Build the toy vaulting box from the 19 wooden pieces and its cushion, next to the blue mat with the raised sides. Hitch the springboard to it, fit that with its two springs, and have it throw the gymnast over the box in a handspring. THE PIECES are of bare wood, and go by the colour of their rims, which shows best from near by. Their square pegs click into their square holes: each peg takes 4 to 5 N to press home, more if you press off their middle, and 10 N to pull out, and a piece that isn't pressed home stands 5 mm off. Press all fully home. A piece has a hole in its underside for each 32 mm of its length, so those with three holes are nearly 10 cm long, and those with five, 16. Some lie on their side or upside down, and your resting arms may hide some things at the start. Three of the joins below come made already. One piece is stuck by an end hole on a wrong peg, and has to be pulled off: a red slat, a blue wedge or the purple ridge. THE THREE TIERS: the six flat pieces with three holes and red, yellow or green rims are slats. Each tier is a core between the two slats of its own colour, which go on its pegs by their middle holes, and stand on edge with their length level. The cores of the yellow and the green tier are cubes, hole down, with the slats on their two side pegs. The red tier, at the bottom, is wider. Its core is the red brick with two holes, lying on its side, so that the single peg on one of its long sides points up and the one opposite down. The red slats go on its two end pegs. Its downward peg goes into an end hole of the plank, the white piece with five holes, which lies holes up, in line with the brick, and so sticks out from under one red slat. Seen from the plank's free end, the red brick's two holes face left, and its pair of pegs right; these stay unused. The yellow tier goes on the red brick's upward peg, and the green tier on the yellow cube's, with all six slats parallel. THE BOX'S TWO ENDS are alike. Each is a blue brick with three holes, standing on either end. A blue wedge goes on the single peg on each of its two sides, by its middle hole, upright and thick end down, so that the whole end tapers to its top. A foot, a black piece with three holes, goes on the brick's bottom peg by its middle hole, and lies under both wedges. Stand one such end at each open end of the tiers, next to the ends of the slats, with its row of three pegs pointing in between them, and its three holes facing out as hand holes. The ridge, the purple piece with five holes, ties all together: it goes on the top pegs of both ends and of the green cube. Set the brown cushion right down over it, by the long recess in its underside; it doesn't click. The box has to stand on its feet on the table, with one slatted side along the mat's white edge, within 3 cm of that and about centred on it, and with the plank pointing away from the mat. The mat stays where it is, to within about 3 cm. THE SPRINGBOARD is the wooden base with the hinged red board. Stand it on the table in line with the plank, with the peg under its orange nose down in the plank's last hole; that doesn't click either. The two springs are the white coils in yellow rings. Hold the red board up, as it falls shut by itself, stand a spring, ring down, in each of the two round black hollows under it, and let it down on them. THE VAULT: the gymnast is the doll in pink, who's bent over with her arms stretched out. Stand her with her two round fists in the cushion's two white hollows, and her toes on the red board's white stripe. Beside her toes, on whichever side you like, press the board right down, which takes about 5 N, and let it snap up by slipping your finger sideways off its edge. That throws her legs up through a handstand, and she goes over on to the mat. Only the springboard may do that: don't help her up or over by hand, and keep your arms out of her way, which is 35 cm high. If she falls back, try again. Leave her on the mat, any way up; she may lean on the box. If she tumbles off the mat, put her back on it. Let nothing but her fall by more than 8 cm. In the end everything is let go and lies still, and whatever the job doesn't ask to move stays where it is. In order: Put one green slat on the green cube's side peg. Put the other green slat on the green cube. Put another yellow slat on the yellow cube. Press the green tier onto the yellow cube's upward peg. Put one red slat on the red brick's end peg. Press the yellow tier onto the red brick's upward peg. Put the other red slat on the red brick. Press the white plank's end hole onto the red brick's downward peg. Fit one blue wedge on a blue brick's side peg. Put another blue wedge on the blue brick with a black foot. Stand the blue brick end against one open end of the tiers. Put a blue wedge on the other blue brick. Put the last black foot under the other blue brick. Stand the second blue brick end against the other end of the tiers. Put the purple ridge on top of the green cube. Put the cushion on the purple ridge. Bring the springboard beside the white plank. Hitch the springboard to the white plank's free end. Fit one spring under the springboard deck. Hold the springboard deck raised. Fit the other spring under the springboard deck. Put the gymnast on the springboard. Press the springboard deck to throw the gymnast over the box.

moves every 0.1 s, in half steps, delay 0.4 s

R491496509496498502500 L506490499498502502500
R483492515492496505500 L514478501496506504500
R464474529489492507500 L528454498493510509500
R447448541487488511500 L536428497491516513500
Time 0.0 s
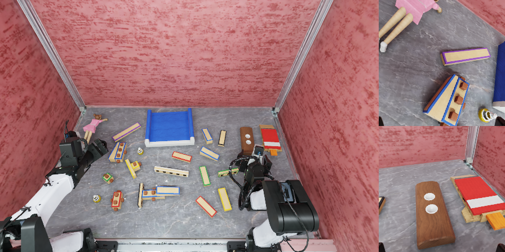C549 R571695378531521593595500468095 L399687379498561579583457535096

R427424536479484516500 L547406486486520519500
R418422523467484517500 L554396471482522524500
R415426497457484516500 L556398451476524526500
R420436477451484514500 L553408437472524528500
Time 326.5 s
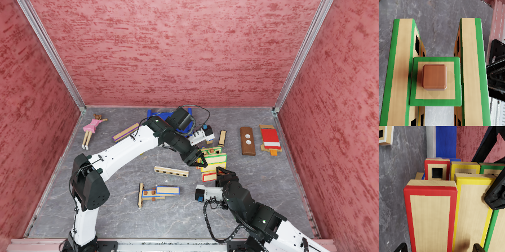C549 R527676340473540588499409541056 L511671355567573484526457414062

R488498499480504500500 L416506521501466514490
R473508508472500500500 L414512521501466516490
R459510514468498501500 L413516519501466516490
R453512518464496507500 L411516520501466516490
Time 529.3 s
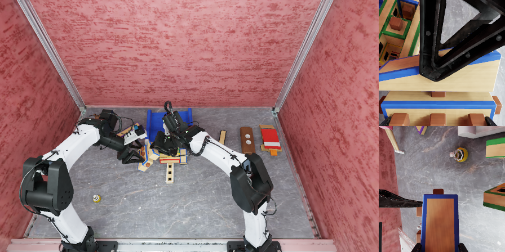C549 R462678374431570519571571496031 L451684371571571499522477405076

R499506484486488505490 L521466506511504485490
R494498476488488505490 L519468508511504485490
R489492471490486505490 L519470510511504487490
R485486465493486507490 L517472513513502487490
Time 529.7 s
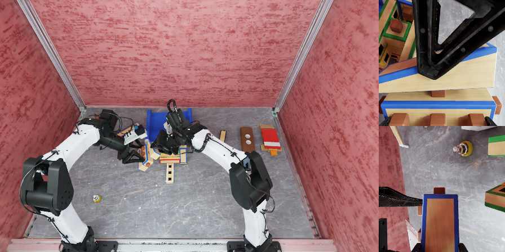C549 R462678375427567513567574494031 L451683371571570499521477405076

R481480462493484507490 L515474517513502489490
R478476456493482509490 L516476519515502489490
R476472452491482511490 L516476521515502489490
R474470450491480511490 L516476521515502489490
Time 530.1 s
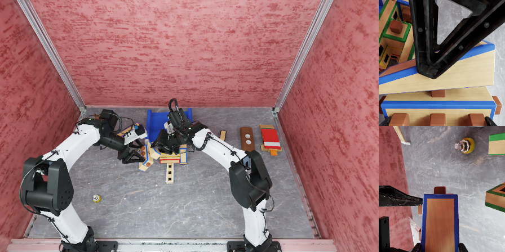C549 R463678375426566511566575493031 L452683371571570499521477405076

R471466446491480513490 L514478523515502491490
R469462442491478515490 L514478525517502490490
R467458439491476515490 L514480527517502490490
R467458439491476515490 L514480527517502490490
R467458439491476515490 L514480527517502490490
R467458439491476515490 L514480527517502490490
R467458439491476515490 L514480527517502490490
R467458439491476515490 L514480527517502490490
R467458439491476515490 L514480527517502490490
R467458439491476515490 L514480527517502490490
R467458441491478515490 L514480527517502490490
R471460446493480513490 L512480525515500493490
R471462446493480513490 L512480525515500493490
R471460446493480513490 L512482525515500493490
R469460446495482510490 L512480525517502492490
R469462446499484508490 L512480525517502492490
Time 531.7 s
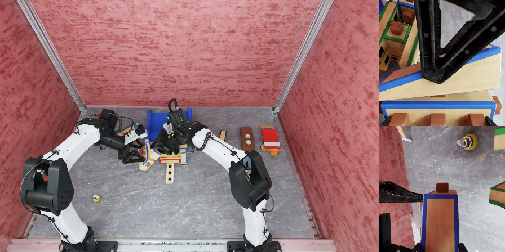C549 R462678374425565509565576494031 L452683371572569499521477405076

R467462447503486506490 L512480525515500493490
R467462447504486502490 L512482525515500493490
R467462447506488499490 L512480523515500493490
R469462448508490499490 L512480523517502492490
R469462448508490499490 L514480523517502492490
R472462450508490499490 L514480523517502492490
R472464450508490499490 L514480523517502492490
R472464452508490499490 L514480523517502490490
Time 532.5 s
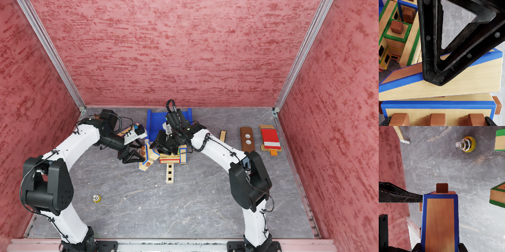C549 R461678373428568513568573496031 L452683371572570499521477405076

R476468454506490499490 L516476521517502490490
R480472458504492500490 L518474519515502489490
R484476459502492500490 L518472519515504489490
R489480463500492498490 L519470516517506487490
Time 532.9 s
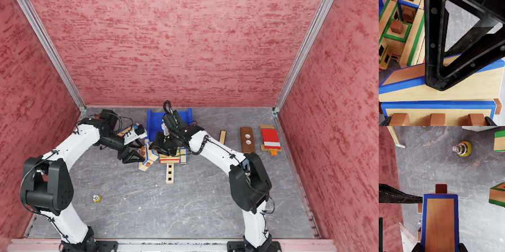C549 R461678373432571518572569498031 L451683371572570499521477405076

R493504462496492494490 L525456514519506482490
R497524462491492493490 L531446511518508478490
R499530464489494493490 L533444509520508476490
R496540454485488493490 L539432513524510472490
